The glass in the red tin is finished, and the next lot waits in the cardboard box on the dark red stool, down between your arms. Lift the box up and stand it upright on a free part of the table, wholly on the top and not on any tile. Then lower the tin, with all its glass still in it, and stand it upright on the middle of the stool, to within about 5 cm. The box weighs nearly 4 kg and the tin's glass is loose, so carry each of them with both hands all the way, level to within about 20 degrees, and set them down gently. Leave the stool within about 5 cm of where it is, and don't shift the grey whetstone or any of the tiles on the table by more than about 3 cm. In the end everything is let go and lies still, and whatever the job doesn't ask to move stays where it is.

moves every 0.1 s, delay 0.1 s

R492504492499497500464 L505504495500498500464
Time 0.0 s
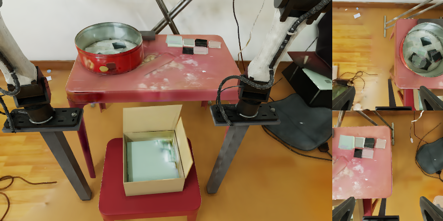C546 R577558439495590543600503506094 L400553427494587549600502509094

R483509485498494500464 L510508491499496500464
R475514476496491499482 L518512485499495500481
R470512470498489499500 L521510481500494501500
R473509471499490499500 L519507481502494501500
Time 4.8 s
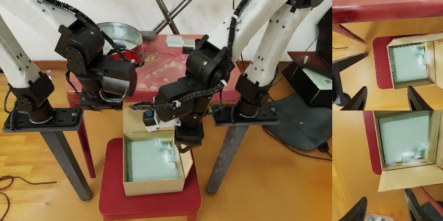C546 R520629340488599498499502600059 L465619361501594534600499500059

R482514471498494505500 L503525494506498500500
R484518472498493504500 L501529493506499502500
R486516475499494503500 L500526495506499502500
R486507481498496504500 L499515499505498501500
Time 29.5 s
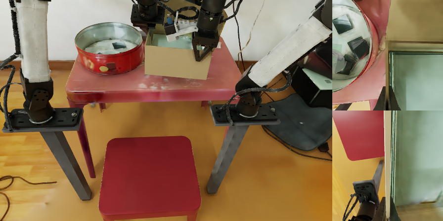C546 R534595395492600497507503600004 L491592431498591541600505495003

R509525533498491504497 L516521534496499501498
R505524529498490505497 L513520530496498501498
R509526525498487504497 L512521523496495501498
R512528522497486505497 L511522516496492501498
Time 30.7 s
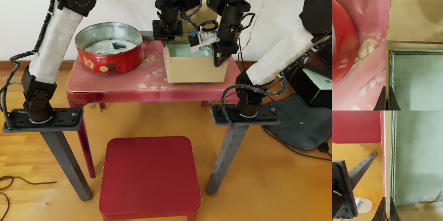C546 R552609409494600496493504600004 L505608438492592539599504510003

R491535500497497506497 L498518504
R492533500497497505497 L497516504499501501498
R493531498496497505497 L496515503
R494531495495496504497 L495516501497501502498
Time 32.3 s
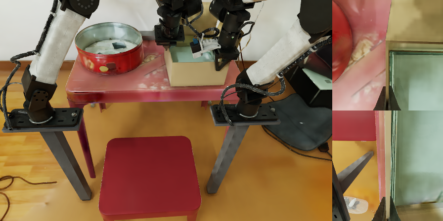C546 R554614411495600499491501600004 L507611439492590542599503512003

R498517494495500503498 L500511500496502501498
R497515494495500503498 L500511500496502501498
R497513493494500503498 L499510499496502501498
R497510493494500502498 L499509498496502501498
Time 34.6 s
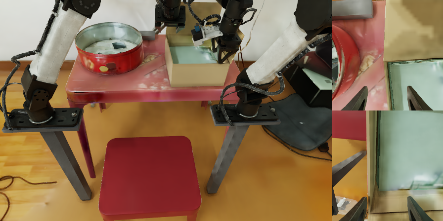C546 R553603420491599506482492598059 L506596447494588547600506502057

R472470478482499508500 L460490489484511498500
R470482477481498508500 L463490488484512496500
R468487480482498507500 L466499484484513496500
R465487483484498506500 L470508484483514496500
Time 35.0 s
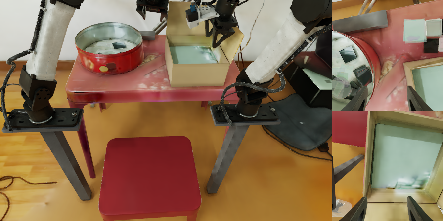C546 R544592423485599505474491596059 L490587454495590544599510491057

R464489485484498505500 L471516482483514496500
R474493482484501504500 L484515481485510495500
R473495483484501502500 L486512482486510493500
R469496485485500500500 L486510484487510492500
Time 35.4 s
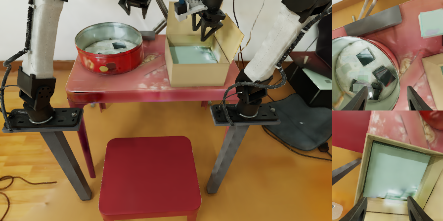C546 R533590426480598502465491593059 L476588457496593537597514478057

R461496489486499499500 L479511486487511492500
R471499486485502499500 L486510485488507492500
R472501487486503498500 L489510485489507492500
R469501489487502496500 L491512484489509491500
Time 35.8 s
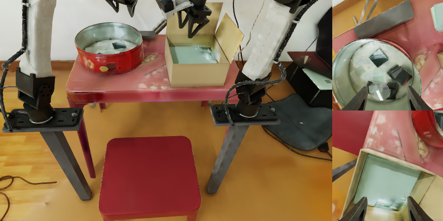C546 R522589429480598499455492589059 L463588461497594534594515468057

R460502491488500495500 L486513485488510491500
R473504488487503495500 L493511484489506491500
R478507487488504493500 L493511485490506491500
R477508489489503492500 L494513484489508491500
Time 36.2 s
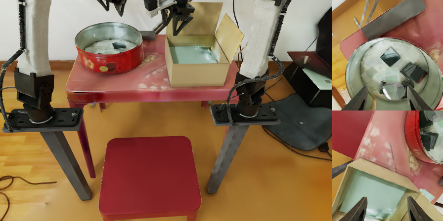C546 R508589432481598497447492584059 L453588464498595531590516459057

R469509493490501491500 L490515486488510491500
R478511487489502491500 L495514484489506490500
R481515486488502491500 L493517485488506491500
R481515487488502491500 L494520486487508491500
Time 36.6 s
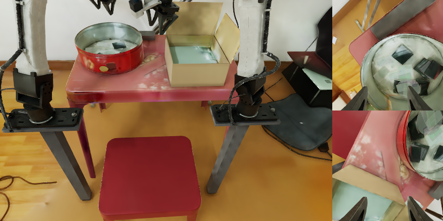C546 R496591436482598497440492580059 L443589467499595530585517450057

R472516490489500492500 L490523488486510491500
R480517486489501491500 L496523488487507490500
R484520483488500491500 L497528491486506490500
R487519483488501491500 L502531491486507490500
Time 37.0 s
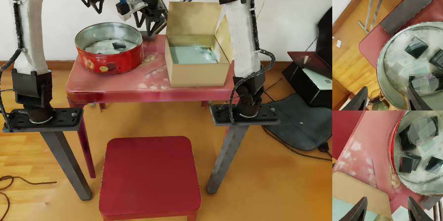C546 R485594438483598496435492576059 L432589469499596529579518442057

R486519485489501492500 L502531492486506490500
R488520483488501491500 L502530490486504489500
R496517480488502491500 L510526488487502489500
R499515480488504491500 L516524487488500488500
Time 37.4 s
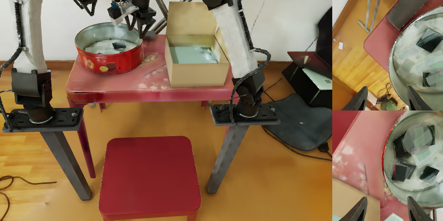C546 R477597441483598495431492572059 L423592472499597526573518435057

R502515480488505491500 L519525486488499488500
R501515480488505492500 L519525486488498487500
R502517480488505491500 L518526486488496487500
R502516479488505491500 L518525487488496487500
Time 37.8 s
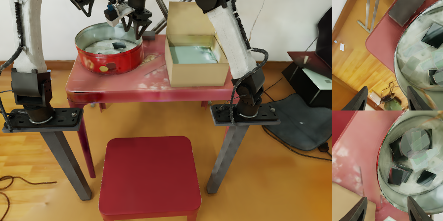C546 R474599441483598495429492570059 L420594473499597525570518431057

R501515480488505492500 L520524487489496487500
R502515479488505492500 L520524487489495487500
R504515479488505491500 L521524486489495487500
R506513478488506491500 L523523487489495487500
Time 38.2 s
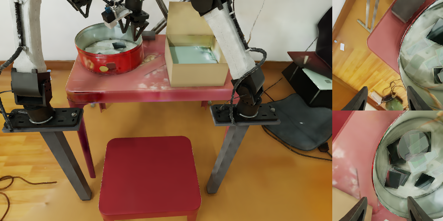C546 R471601442483598495428491569059 L417595474499597524570518431057

R508512477488506491500 L526523486489495487500
R510511477488507491500 L527522486489494486500
R511511477488507491500 L528521485489494486500
R511511478488507491500 L528520485489494486500
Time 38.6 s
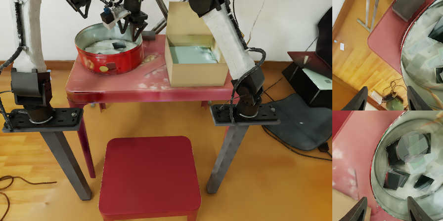C546 R470601442484598495427491568059 L417596474499597524569517430057

R510510479488507492500 L526519486490494488500
R509507483490507493500 L521514487492494489500
R508503487492506495500 L517509489494494491500
R506499491495504497500 L514505492496496494500
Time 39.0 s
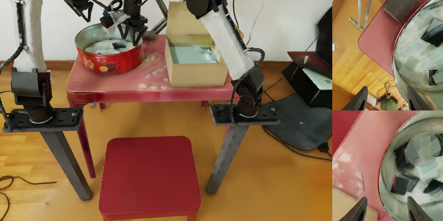C546 R472605438489599489429500570059 L420600472505598518572509431057

R504498495497502499500 L509502495498497496500
R502499497 L504501498
hold
L498498501
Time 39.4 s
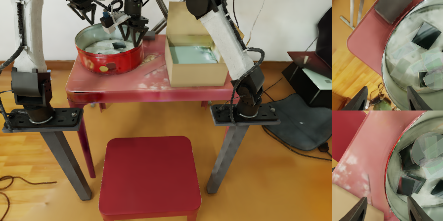C546 R474605436490598485431504573059 L424601470510598514574502433057

L498498502
L498498502
L498498502
L498498502
L498498501
L498498501
L499498501
R499497501 L499498502
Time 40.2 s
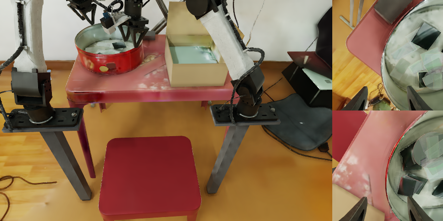C546 R474605435491598484431505573059 L424601470510598514575502433057

R499497502 L499498501
R499497502 L498498502
R494508503502500503500 L500509506502500501500
R490518503503500504500 L501519510504500501500
R489517503504500504500 L501518509504500501500
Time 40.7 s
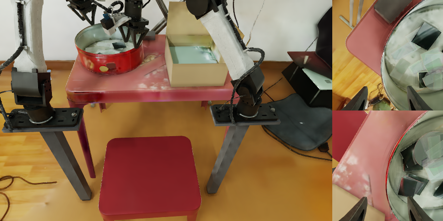C546 R474607435492598484431506573059 L424603470510599514575502433057

R487515504504500505500 L500519509504500501500
R487511504504500505500 L501516510504500501500
R490512503504501504500 L501517509503500501500
R492510502503501504500 L501516508
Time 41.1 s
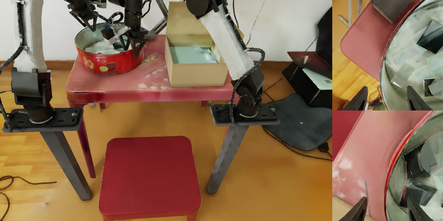C546 R473615434492598484431506572059 L424609470510598515575503433057

R492506502503501504500 L501514507
R492501503503501504500 L501515504
R493499503503501503500 L502514503500500501500
R495500501502501502500 L502514501
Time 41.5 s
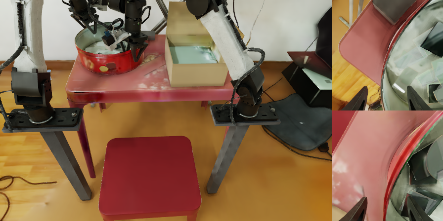C546 R473619434491598484430505572059 L424612471510598516575504433057

R497502499 L502514501499500501500
R498503499 L502516500
R497502500 L501513501498500501500
R495497502502502502500 L501512501
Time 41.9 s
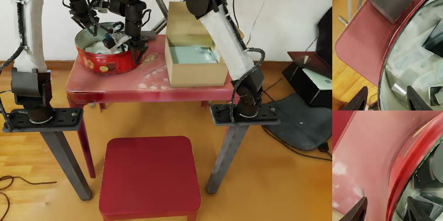C546 R474622433492598483430507571059 L424614471510598516574503433057

R494494503502502503500 L501510502
R495493502502502502500 L501510502
R495493502502502502500 L501510501
R495493502502502502500 L501510502
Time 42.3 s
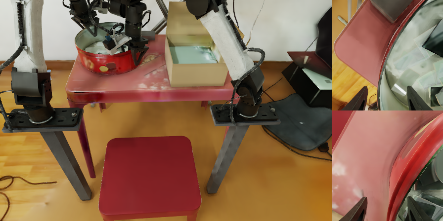C546 R474622433492598483430507571059 L424615470510598516574503433057

R495493502502502502500 L501508502
R495493503502501502500 L501504503
R496494503502501502500 L500499503
R496495503 L500496504
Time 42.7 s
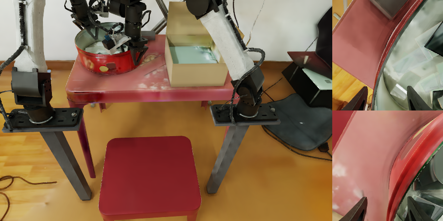C546 R473622433492598484431506572059 L424618470509599513574502433057

R497496503 L500496503
R498497502 L500496503
R498498502 L500496503
R498498502 L500497502
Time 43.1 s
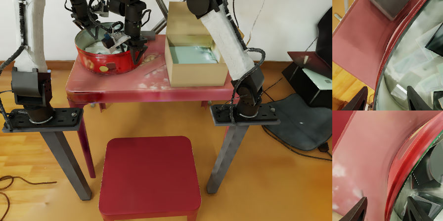C546 R473621433491598485431505573059 L424618470509599514574503433057

R499498502 L500498501
hold
hold
hold
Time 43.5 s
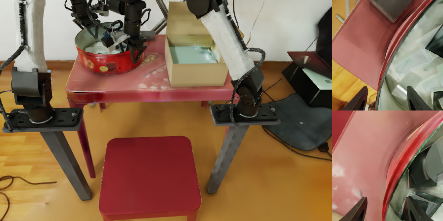C546 R472620433490598485431504573059 L424617471509599514574503433057

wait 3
R501501500500500500460 L500499500500500500460
R501501500500500500460 L500499500500500500460
R501501500500500500460 L500499500500500500461
R501501500500500500481 L500500500500500500482
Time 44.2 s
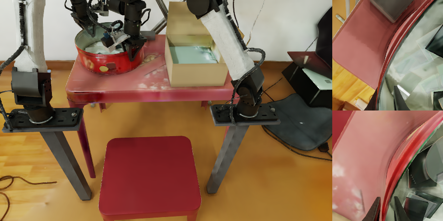C546 R472620433490598485431504573013 L424617471508598515574504433012

R500501501501500500495 L502500498499500499494
R502502505 L500501493497501499500
R502502505 L500501493
R502502505 L500501493
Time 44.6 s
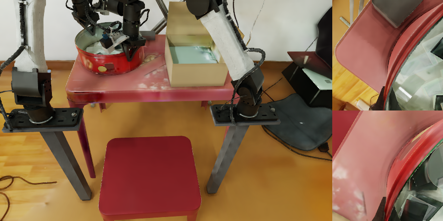C546 R471620432491598485430505571003 L425617473508598517575506434004

R503502504 L501501493
R503502503 L501501493
R503502503 L501501493
R503501503 L501501494
R502501502 L501501494
R503501502 L501501494
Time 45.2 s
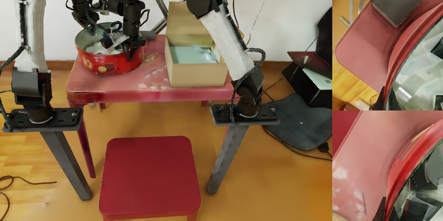C546 R471620431490598484430504571003 L425617473508598517575505434004

R503499502 L501499493
R503497502499500499498 L501497493497501499497
R504493503 L501494494497501499497
R504490503 L501490494497501499497
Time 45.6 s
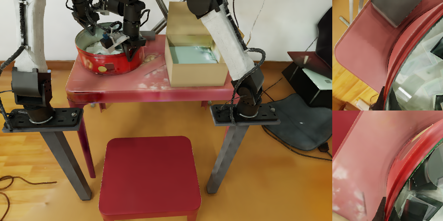C546 R471620431490598484430504571003 L425617473508598517575505434004

R503484505 L501485495497501499497
R503479505 L501480496497501499497
R502476506 L502477498498501499497
R501476506 L503478498
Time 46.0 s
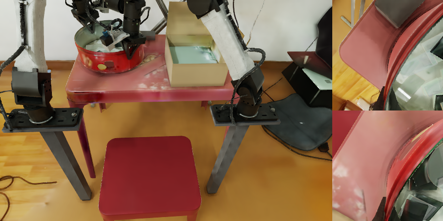C546 R471618432489598484430503571003 L424614473507598517575506434004

R501483505 L503485497498501498497
R501491505 L503493497498501498497
R500498505 L502500497
R499499505 L501500498
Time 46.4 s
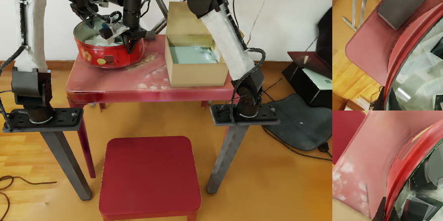C546 R472613432490598484430504571003 L425609473508598517575506434004

R499499506 L501500498
R498500506 L501500498
R498502505
R498503504
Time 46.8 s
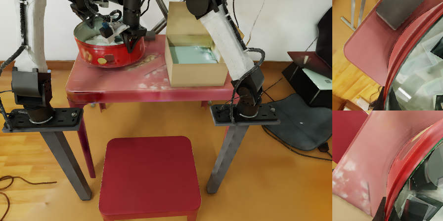C546 R472612432491598483429506571003 L425609473508598516575504434004

R498503504
R498502503 L501499498
R498502503 L501498498
R499502502 L501499498
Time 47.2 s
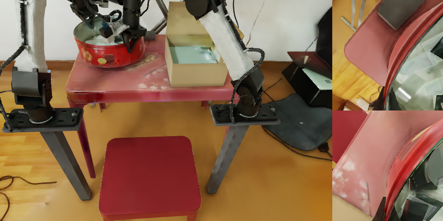C546 R472612433491598483429506571003 L425609474508598516575504434004

R499502502 L501499498
R499502502 L501499498
R499502502 L501499498
R499502502 L501499498
R499502502 L501499498
R499502502 L501499498
R499502502 L501499498
R499502502 L501499498
R499502501 L501500497
R500501501 L501500497
L502500497
R503492494501501500498 L504491490
R506483488 L507482483
R510477475501502501498 L511475471499499499497
R515470464 L515469459
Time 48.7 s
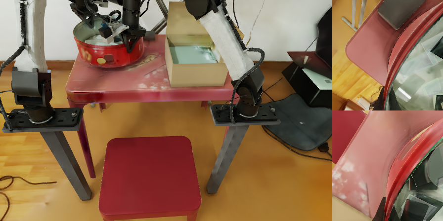C546 R472612432490598483430505571003 L425609473508598516575505434004

R515468465 L514468460500497499497
R516470464503501500498 L513467457501496499497
R518476462503500500498 L515474455501495499497
R522480457 L519480450501495498497
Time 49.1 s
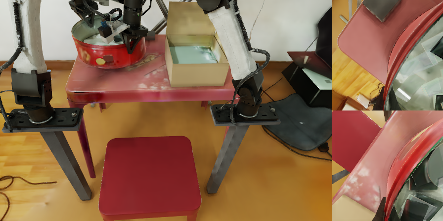C546 R474607422490598483431505572003 L428604464507598516574505433004

R523482455 L520482448501495498497
R522484456 L519483449501494498497
R522487457 L519485450501494498497
R517489471503501500498 L515488463501494498497
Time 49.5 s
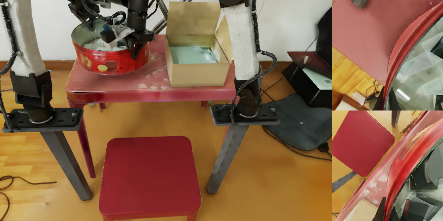C546 R479604408490598482430506572003 L433600449507599515574505433004

R518490471503501499498 L515490463501494498497
R520492468503501499498 L516492461501494498497
R523492460503501499498 L519492452501493498497
R521491470503501499498 L517491461501493498497
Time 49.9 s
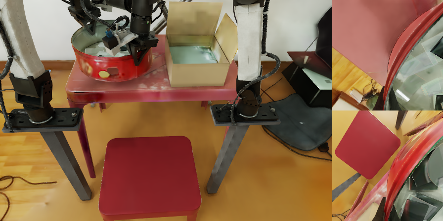C546 R483603398489598482430506571003 L436599439506599515575506434004

R521492470503501498498 L516492462501493497497
R521494469503501498498 L517494461501492498497
R524495461503502498498 L520496453501492497497
R521495471504502498498 L517495463501492497497
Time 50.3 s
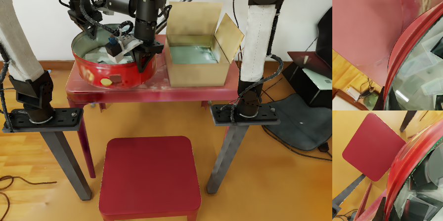C546 R487602387489598482430506571003 L440598428506599515575506434004

R520496472504502499498 L516496463501491497497
R521498471504502499498 L517498462501491498497
R524500463504502498498 L521500455501491497497
R520498474504502498498 L516499466501491497497
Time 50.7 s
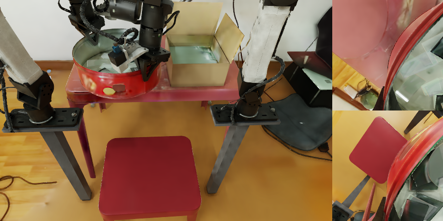C546 R491601375489598481430506571003 L444597416505599515575506434004

R519500475504502499498 L516500467502490497497
R520503474505503499498 L518502467502490497497
R523504466505503498498 L523504459503490496497
R522504463505504499498 L524505458503490495497
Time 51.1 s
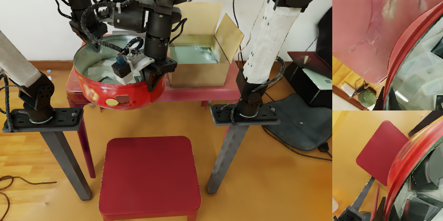C546 R495601364490598481430506571003 L448597405504599515575507434004

R521506465505504500498 L525507461503489494497
R521508467505504500498 L527508464503489494497
R518505482505504500498 L523506479504489493497
R518509484506503500498 L526510481504489491497
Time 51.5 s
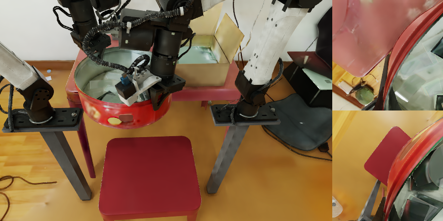C546 R499603349489597480430507572003 L452598390503599514574507433004

R519513483506502500498 L529514481505489490497
R522517475506503500498 L536518475506489489497
R520512486506503499498 L534514485506489488497
R520516490507501499498 L535518489506489487497
